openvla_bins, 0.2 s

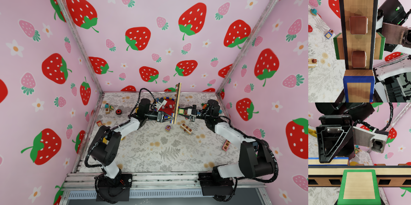R 163 57 781, -97 -12 21, 15 -99 9, 31. L 103 95 771, 99 14 6, 7 -7 -100, 31. Camera 904, 2 -63 -78

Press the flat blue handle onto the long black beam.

121 129 122 132 121 124 0 133 136 126 124 133 134 0
